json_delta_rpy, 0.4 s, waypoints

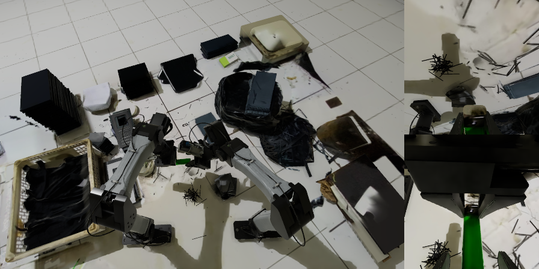R 250 44 204, 7 77 -63, 100 -7 2, 49. L 252 106 181, -3 -27 -96, 100 -9 0, 22. Camera -92 -11 987, 50 0 -87, -4 -100 -2

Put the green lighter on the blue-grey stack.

{"right": {"position": {"x": -0.6, "y": 8.5, "z": -15.9}, "rotation": {"roll": -0.6, "pitch": 1.3, "yaw": -0.3}, "grip": 0.54}, "left": {"position": {"x": 0.1, "y": 0.1, "z": 0.0}, "grip": 0.17}}
